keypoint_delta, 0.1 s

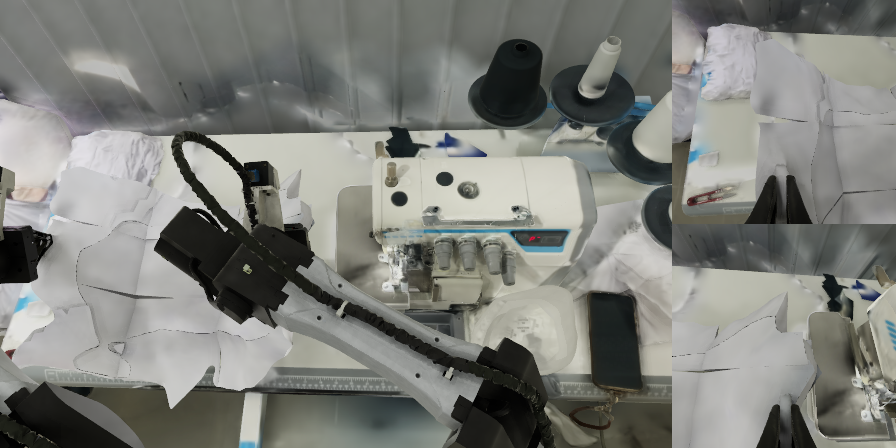R -123 620 344, 7 69 72, 100 -8 -2, 9. L -448 594 335, 10 75 65, 99 -9 -5, 9. Camera 866, -7 86 50, 100 8 0

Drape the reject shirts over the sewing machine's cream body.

R512449481503479516485483516 L499473493482483521500478521
